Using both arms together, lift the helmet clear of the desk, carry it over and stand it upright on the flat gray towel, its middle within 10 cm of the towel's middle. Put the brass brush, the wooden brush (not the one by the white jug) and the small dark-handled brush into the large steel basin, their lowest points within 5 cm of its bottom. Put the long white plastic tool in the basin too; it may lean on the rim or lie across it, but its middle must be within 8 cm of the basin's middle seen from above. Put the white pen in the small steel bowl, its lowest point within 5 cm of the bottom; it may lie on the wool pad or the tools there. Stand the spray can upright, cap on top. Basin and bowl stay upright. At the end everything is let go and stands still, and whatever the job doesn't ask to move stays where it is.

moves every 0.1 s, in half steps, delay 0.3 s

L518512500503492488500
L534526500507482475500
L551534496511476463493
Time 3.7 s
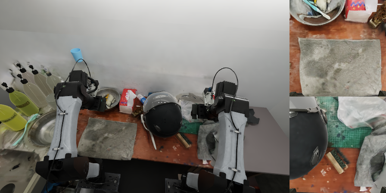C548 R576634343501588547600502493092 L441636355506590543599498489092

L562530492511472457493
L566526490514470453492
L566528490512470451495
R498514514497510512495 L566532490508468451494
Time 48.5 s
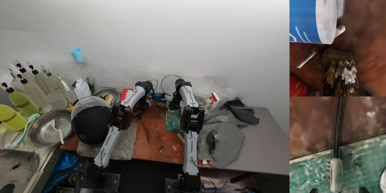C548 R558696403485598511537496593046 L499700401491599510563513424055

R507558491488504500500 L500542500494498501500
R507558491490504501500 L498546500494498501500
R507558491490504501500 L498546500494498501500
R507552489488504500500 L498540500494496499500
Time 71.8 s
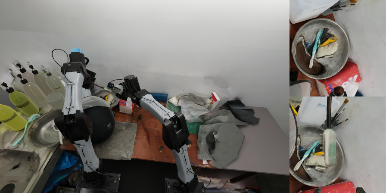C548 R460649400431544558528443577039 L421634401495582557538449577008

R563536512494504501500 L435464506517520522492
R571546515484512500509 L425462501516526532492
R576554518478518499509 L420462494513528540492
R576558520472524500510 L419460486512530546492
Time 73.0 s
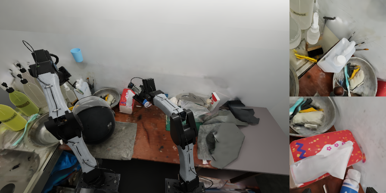C548 R491666409447561560549465580063 L385625395479573565577471557008

R572594553466534498500 L414548475468518542492
R557600558466534498500 L421560470463518536492
R543602562468534498500 L426566466460518533492
R515600554468534500500 L428572467458518529492
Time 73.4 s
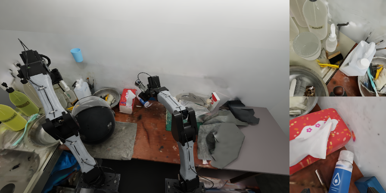C548 R502671415456569558561476575063 L374625391471573561587494549008

R495598544466536500500 L430582465456518527492
R494580530476528499500 L430588467451520522492
R500564518486518498500 L432588467449520520492
R500552504490510497500 L431580469453522522492
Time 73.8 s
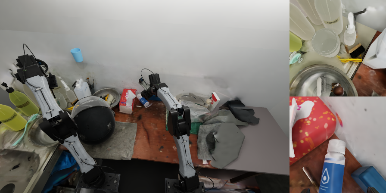C548 R506679423465577552573487568063 L366633386465579550591515539008

R498548502492506497500 L431568471459522525492
R498554500490504497500 L436566468459524523492
R496556500490502497500 L436578468454524516492
R498552500492502497500 L439592474450526512492
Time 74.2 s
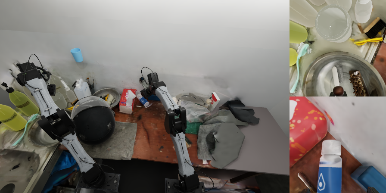C548 R506680426467578553577489563063 L359646382464586536593528525008

R498538498494502497500 L440596478450526510492
R500518498 L449586488454528512492
R500510498 L457574493458530513492
R502510498 L467572504462530515492
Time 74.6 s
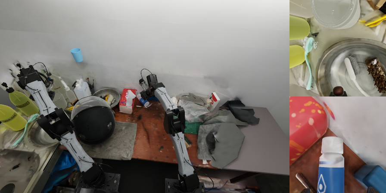C548 R506686426469580551578491562063 L352660378464591519593537502008

R502510496 L478576513464530516492
R500506498 L486584516464532516492
L496592514462532513492
R500494500 L497572506469524508492
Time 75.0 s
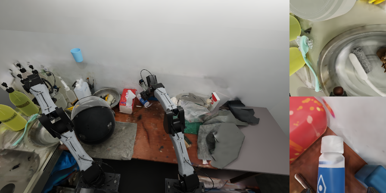C548 R506687426469580551578491562063 L348670377461592509590540483008

R500494500 L494556497479514507492
R500494500 L488546499487508508492
R500494500 L493548495489506507492
R500494500 L494532497493504507492
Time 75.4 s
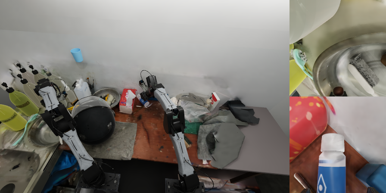C548 R506688425469581550578491562063 L348682381457590502583541463008

R500494500 L496514500495502505492
R500494500 L496502500499502506492
R500494500 L492500503501500506492
R500494500 L494504499
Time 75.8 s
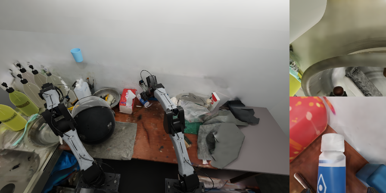C548 R506688425469581550578491562063 L348691380457590498582539458008

R500494500 L494500501501500506492
R500496500 L494504499
R500494500 L494498501501498506492
R500496500 L494490501501498506492
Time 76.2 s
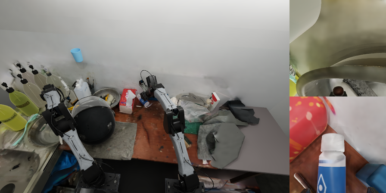C548 R506688425469581550578491562063 L348694380456590499582539458008

R500496500 L494486503501498506492
R500496500 L494486501501498506492
R500496500 L494486503503498506492
R500496500 L492486501503498506516
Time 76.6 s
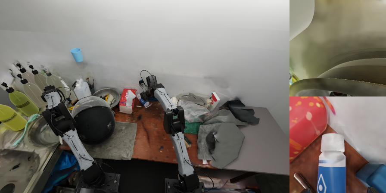C548 R506688425469581550578491562063 L348696380456590498582539457008

R500496500 L494486501501498506516
R500496500 L494484501501498504512
R500496500 L496484501
R500496500 L498484504
R500496500 L498484504
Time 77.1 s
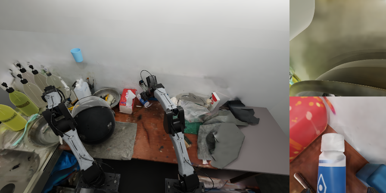C548 R506688425469581550578491562063 L347696380455589497581540457022

R500494502 L498486504
R500494502 L498486504
R500494502 L498486504
R500494502 L498490504
R500494502 L498494502
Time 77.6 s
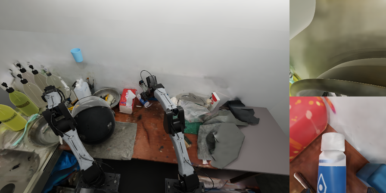C548 R506688425470581550578491562063 L347695380455589497581540457022

R500494502
R500494502
R500494502
R500494502
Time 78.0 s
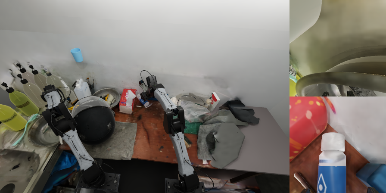C548 R506688425470581550578491562063 L347694380454589498581541458022

R500494502
R500494502
R500494502
R500494502
R500494502
R500494502
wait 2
R502504498
R500504498
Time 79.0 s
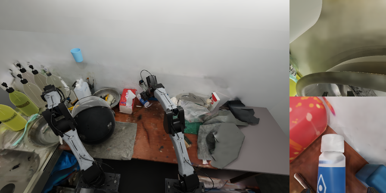C548 R506687426469580551578491562063 L347694380454589498581541458022

R502504498
R502504498
R500504498
R500504498
R500504498
R500504498
R498524500498500498500 L508472497
R494546501496502498500 L517444492
R494546501 L512444498
R492564499492502497500 L520430502506508503500
R490580497490502497500 L533432496504514500500
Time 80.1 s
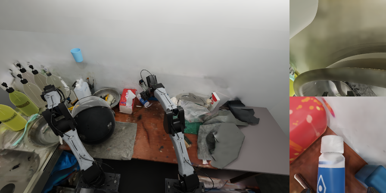C548 R506687426469580551578490562063 L348693379456590497582539457022

R490592499488504497500 L542434489500518498500
R491610495484504496500 L550438484499520496500
R491618495482506496500 L557452479493522491500
R491614495484506496500 L559466479491522489500
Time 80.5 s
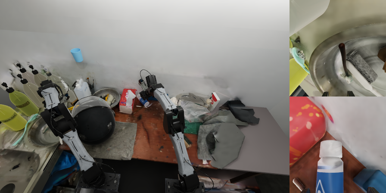C548 R505686427469579554578489561063 L351680378453588500580542458022

R492598497486504496500 L559470481491524489500
R494584497490504499500 L561468479493524489500
R496574498492502499500 L561466479493524491500
R498566498492502499500 L561464479493524491500
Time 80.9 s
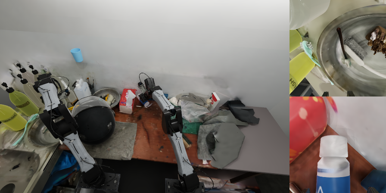C548 R503695427471581551579490561063 L358666375454589505577542452022

R499570490488502497500 L563464480493524491500
R499568490488502497500 L561468481493524489500
R501568490488502497500 L558464485495524491500
R499568490488502499500 L558456489497524492500
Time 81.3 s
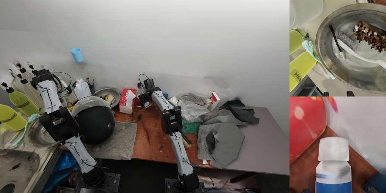C548 R503696428471580552579490560063 L368654370458590509573540444022

R499568490488502499500 L556450491499524494500
R499562490490502499500 L559446493502524496500
R499542492492502499500 L561448494504524499500
R499518496 L561452494506524499500
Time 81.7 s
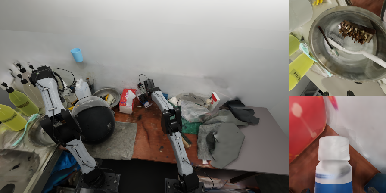C548 R503698428471581551579490560063 L377647366462592509570535438022

R498498500500500500460 L563454496508524499500
R500490502502500500460 L565458498510522499500
R502490502502500500460 L563464500510522499500
R502490502502500500460 L546480502504518499500
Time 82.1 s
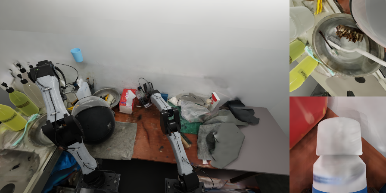C548 R503706426472584548580492560047 L388635362463591518563538432022

R500490502502500500460 L540494503502516498500
R500490502 L535504508500516498500
R500490502 L535506510500516498500
R500490502 L529508512500516498500
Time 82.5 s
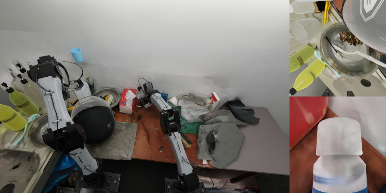C548 R503706426472584548580492560048 L396627361463589527557545432022

R500490502 L523514513500514498500
R500490502 L520520515496514498500
R500492502 L520522515495512495500
R500492502 L520522515495512495500
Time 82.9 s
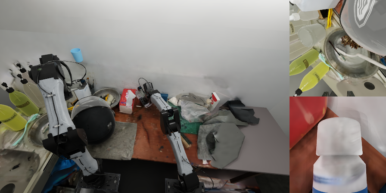C548 R503706426473584548580492560048 L401623361463587534553549431022

R500492502 L520522515495512495500
R500492502 L518522514493512495500
R500492502 L512524514492510497500
R500492502 L506526513492508497500
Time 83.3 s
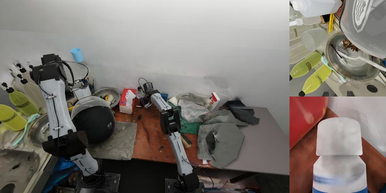C548 R503706426473584548580492560048 L404622361464586537550551430022

R500492502 L504526513492506497500
R500492502 L503526510492506497500
R500492502 L502526512490506497500
R500492502 L502522512492506497500
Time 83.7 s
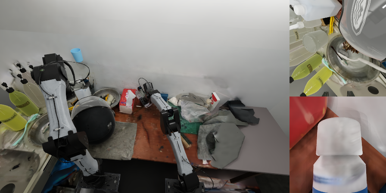C548 R503706426473584548580492560048 L405622361465586538549551430022

R500492502 L500518512494504497500
R500494502 L499518510494502497500
R500494502 L497516510
R500494502 L497512508
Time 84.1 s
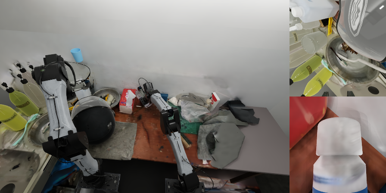C548 R503706426473584548580492560048 L406623361466586537548550428022

R500494502 L498506504
R500494502
R500494502
R500494502
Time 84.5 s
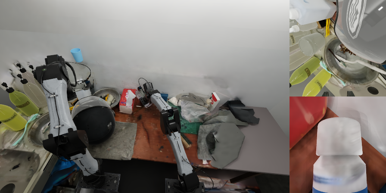C548 R503706426473584548580492560048 L406625363468588535548548426022

R500494502
R500494502
R500494502
R500494502
R500494502
R500494502
R500494502
R500494502
R500494502
R500494502
R500494500
R500496500
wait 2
R500476498 L527506509500506500500
R500454496 L554510519498512498500
R506428487502502500490 L572514523497514496500
R511408479506504503490 L572512521499510496500
R511426479504504500490 L549512512
R523468459498518502490 L549516514496502498500
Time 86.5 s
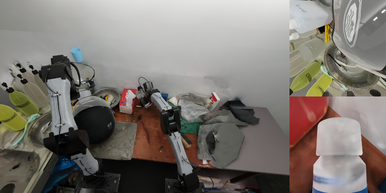C548 R503702425473584547580492560048 L413627366471588537543547423022

R536518438492532501490 L554518519496504498500
R544558419486542500490 L565526524494508497500
R545562417486546502490 L567534529494508497500
R544556419488548502490 L564536532494506497500
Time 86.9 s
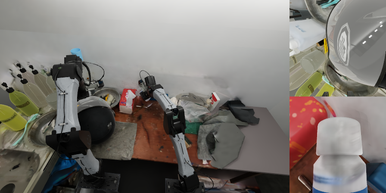C548 R505686423473579554582490556048 L422628369475589538539545420022

R548550421492550503490 L565536530494506497500
R556546426492552503490 L565538530494506499500
R560546427492552503490 L563542530494508499500
R570540438494554503490 L561544532492508499500
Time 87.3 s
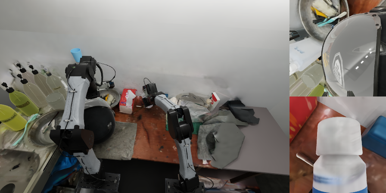C548 R511691411483581556592493539048 L435633374481590538533543416022

R579532447494554503490 L559546532492508497500
R586524460496552503490 L558550534494508497500
R593516469496552503490 L561550532494508497500
R602516473496554503490 L561554528492510497500
